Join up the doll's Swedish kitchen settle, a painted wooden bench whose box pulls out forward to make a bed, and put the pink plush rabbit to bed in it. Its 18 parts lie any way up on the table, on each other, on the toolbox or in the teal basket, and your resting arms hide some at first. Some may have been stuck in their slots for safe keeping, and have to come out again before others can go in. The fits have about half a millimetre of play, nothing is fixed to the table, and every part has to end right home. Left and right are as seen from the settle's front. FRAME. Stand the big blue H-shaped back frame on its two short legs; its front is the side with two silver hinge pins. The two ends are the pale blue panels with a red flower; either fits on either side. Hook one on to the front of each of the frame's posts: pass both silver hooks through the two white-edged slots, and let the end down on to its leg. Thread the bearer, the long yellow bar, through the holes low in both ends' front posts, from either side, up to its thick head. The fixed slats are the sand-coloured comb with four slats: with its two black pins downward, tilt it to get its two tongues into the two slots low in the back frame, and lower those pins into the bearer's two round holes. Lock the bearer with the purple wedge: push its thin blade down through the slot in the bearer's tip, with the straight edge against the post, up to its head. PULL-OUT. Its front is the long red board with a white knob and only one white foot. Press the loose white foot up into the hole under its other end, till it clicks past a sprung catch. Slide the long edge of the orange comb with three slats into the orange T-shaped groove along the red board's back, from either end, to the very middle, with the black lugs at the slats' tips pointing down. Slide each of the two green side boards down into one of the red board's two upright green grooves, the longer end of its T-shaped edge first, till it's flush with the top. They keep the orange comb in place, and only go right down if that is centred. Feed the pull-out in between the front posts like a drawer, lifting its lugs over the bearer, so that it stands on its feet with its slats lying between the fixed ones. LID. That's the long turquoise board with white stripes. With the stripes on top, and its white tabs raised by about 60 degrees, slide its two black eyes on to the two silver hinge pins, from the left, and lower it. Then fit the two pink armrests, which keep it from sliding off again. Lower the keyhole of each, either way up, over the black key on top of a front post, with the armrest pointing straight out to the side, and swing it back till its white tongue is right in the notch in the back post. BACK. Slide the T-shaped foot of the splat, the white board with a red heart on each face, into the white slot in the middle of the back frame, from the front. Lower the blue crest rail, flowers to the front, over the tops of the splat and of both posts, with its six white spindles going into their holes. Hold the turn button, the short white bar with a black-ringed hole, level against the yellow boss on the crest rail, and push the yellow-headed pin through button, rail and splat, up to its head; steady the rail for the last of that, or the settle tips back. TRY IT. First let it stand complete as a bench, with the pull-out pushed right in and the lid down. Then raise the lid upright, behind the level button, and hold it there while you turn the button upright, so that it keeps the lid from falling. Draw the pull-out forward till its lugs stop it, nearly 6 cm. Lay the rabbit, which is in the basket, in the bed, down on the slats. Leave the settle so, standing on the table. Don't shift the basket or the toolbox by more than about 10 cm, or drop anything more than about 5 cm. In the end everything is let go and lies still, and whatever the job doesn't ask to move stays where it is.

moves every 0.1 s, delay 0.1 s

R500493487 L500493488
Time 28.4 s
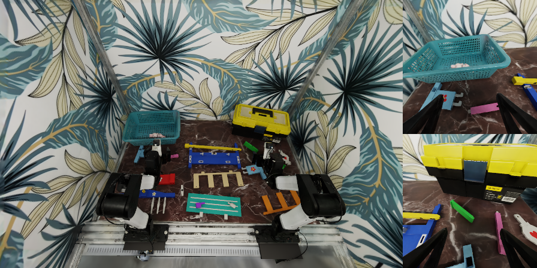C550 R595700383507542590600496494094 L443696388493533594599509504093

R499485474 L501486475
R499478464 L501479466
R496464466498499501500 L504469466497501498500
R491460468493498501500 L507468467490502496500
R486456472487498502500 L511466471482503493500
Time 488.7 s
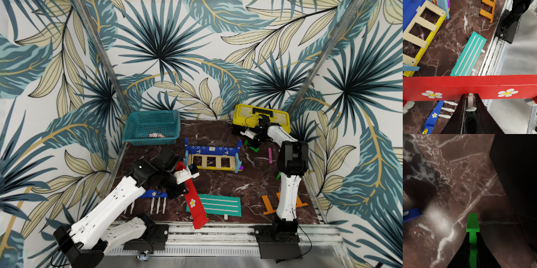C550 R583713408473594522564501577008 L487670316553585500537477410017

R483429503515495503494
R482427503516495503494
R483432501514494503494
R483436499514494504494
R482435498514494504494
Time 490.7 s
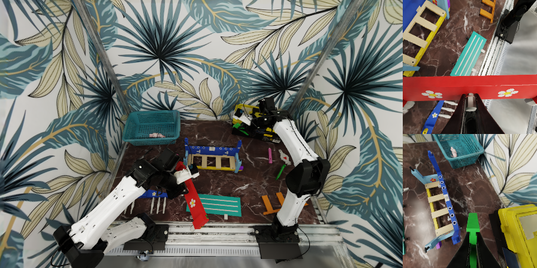C550 R555658397448575542542479589008 L487670316553585500537477410017

R472448473512487506494
R478453478511489505494
R477454476511488506494
R475456474510487507494
R470457469509485508494
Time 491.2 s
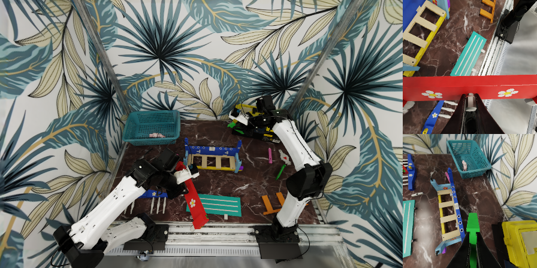C550 R546651390439570538532478592008 L487670316553585500537477410017

R476459474509488507494
R477459473509488507494
R476459470508487507494
R471458465508484508494
R468459461507482509494
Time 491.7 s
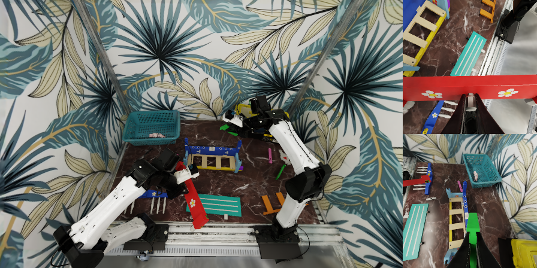C550 R535646382430566528519479596008 L487670316553585500537477410017

R468462460506482510494
R471466462505483509494
R470471462503482509494
R469476463501481509494
R473481468500483508494
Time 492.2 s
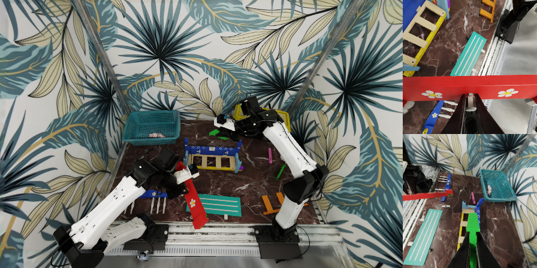C550 R521641370421560511500481598008 L487670316553585500537477410017

R472496474496484506494
R471507478493485505494
R472510481493486504494
R474514483492487503494
R476515485492488503494
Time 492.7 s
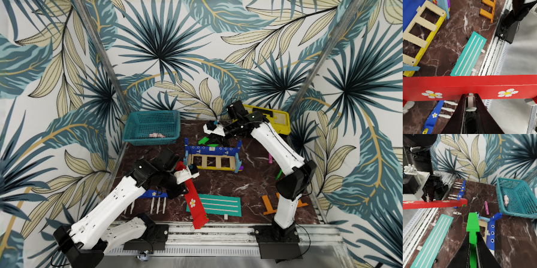C550 R509646362418557490482491598008 L487670316553585500537477410017

R476517486492489503494
R477521488491490502494
R479523489491490501494
R481523490491492501494
R487512492494494502494
